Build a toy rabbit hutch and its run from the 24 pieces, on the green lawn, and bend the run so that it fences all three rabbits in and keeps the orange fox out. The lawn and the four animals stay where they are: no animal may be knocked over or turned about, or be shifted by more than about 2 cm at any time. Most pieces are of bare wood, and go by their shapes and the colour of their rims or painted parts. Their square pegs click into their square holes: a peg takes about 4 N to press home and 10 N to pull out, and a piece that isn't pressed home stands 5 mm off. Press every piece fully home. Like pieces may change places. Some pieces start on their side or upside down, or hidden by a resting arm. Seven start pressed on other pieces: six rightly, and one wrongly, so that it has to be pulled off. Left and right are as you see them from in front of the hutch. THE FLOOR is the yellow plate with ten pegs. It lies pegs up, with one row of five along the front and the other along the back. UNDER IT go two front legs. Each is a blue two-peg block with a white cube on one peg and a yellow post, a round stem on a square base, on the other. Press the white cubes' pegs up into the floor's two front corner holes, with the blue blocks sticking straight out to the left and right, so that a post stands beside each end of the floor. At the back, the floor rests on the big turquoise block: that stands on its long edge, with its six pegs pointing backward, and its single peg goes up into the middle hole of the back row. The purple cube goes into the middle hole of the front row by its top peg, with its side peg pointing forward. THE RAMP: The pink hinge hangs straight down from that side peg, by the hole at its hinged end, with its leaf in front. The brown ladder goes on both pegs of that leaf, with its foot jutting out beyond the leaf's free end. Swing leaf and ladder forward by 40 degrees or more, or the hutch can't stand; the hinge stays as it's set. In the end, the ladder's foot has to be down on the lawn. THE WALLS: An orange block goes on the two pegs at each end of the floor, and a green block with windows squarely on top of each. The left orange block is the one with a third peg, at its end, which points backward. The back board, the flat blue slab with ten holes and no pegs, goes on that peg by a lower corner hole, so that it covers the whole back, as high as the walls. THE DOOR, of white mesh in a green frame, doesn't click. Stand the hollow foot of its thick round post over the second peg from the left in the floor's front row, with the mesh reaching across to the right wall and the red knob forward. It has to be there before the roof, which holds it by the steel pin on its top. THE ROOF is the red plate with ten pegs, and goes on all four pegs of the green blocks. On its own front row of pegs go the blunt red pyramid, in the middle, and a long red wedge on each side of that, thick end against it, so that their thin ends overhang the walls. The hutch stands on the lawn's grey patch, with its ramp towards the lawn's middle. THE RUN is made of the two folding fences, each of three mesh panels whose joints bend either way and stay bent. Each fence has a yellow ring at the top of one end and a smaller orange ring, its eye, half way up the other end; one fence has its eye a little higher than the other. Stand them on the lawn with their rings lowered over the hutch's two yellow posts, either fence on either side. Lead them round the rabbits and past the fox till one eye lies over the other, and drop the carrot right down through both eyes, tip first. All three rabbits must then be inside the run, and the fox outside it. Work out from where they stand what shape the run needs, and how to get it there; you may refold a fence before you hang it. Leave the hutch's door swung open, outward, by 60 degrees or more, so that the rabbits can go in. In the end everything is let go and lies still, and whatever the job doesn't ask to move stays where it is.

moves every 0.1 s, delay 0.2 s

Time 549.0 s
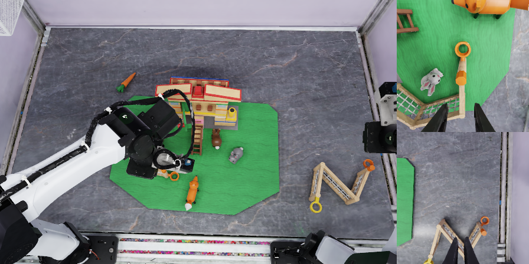C567 R599669316501591540600500498009 L468692304500600502478502402033

L502502499
hold
hold
hold
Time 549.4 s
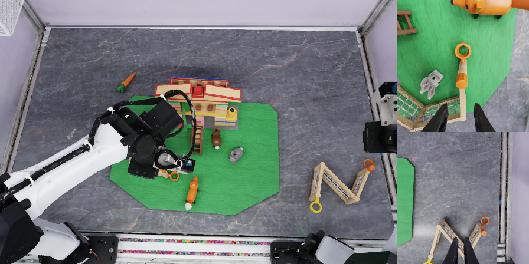C567 R599669316501591540600500498009 L468693304500600502477502403033

hold
L501506501
L502513503501500500500
L501522503
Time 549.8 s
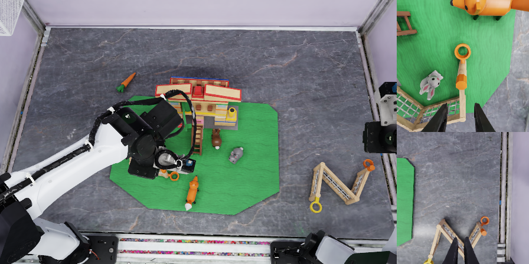C567 R599669316501591540600500498009 L468693304500600501477501403033

L501527503
L501523503501500500500
L501518504
L502509505
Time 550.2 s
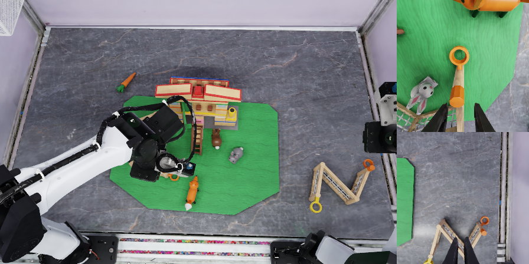C567 R599669316501591540600500498009 L468700303499600500477499403033

L501504504
L501501504
L500500503
hold
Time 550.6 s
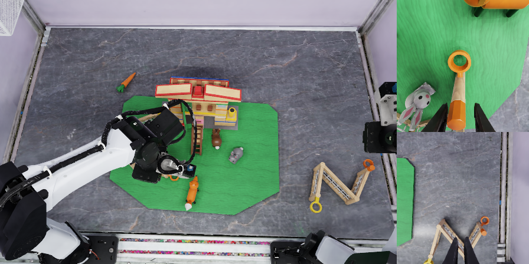C567 R599669316501591540600500498009 L468703303500600501477501403033

hold
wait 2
L499500501500500501467
L499500501500500501467
L499500501500500501488
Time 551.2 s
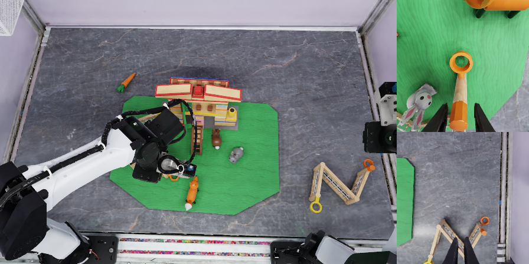C567 R599669316501591540600500498009 L468704304500600501477501403012

L499500501500500501493
L499500501500500501493
L499500501500500501493
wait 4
L506499501500488500493
L513499501500476499493
